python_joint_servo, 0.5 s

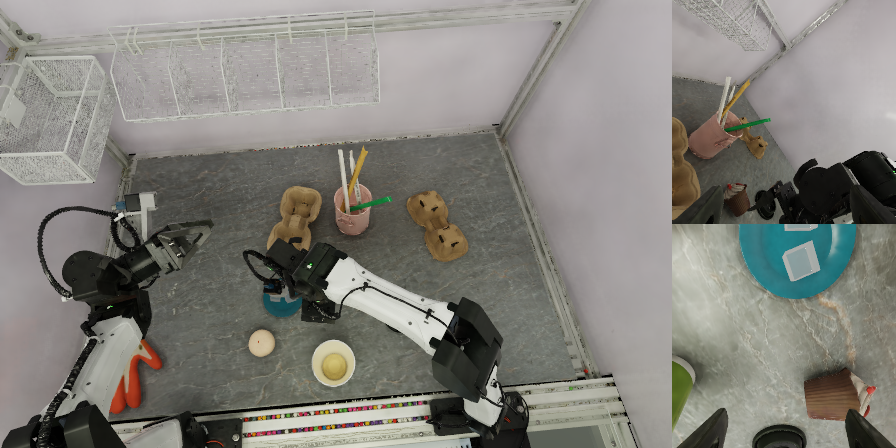R joints 52 117 101 -71 4 -28, 258 11 108, 9 1 -100, 98 -17 8, 75. L joints 12 81 43 51 75 -63, 354 208 302, 45 -89 4, -57 -25 78, 80. Camera 54 -17 895, 43 -2 -90, -9 -100 -2
right.servo_j([0.915, 2.035, 1.763, -1.232, 0.075, -0.490])
right.gripper.move(0.075)
left.servo_j([0.209, 1.415, 0.749, 0.887, 1.302, -1.108])
left.gripper.move(0.080)

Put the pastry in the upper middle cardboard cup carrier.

right.servo_j([1.045, 2.154, 1.913, -1.239, 0.034, -0.214])
right.gripper.move(0.076)
left.servo_j([0.209, 1.415, 0.749, 0.888, 1.302, -1.108])
